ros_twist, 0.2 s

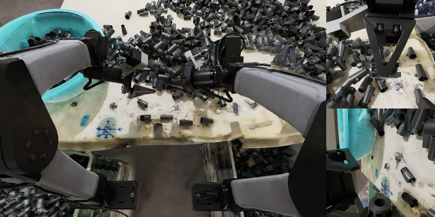R 337 -14 148, 21 88 -42, 4 -44 -90, 22. L 336 45 162, 6 -93 -37, -99 -1 -13, 77. Camera 52 2 563, 42 1 -91, 1 -100 -1

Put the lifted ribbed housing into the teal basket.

right_twist: {linear: {x: 0.004, y: -0.002, z: -0.002}, angular: {x: 0.00, y: -0.03, z: 0.02}}
right_gripper: {position: 0.000}
left_twist: {linear: {x: 0.002, y: 0.002, z: 0.002}, angular: {x: -0.01, y: 0.01, z: -0.02}}
left_gripper: {position: 0.078}
